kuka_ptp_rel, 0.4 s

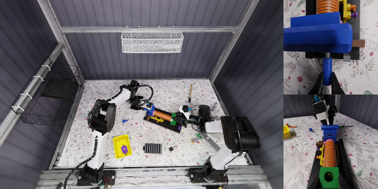R joints -2 96 28 33 -63 -32, 327 -161 92, 40 88 -25, 91 -42 0, 28. L joints -23 128 103 -50 27 91, 416 42 55, 2 -50 -87, -88 40 -25, 15. Camera -123 62 872, 63 -1 -78, -2 -100 0

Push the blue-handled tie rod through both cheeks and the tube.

R: GRIP(0.0)
L: PTP_REL {A1 -0.04, A2 0.13, A3 0.15, A4 -0.16, A5 0.30, A6 0.04}
L: GRIP(12.8)
